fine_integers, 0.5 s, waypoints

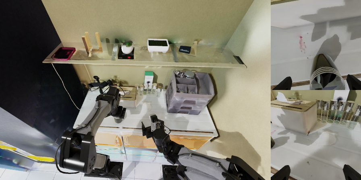R 247 -33 85, 89 32 -31, 35 -94 2, 88. L 292 185 78, 27 -3 -96, -13 -99 0, 92. Camera -96 41 774, 66 3 -75, 5 -100 1
24666,-3257,8461,-23574,-4331,-17155,8835,29226,18496,7787,30921,-2008,4261,9171

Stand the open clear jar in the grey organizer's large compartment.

24006,2399,8618,-22200,-5960,-16695,8786,27517,19728,15638,30846,-1643,5424,9161
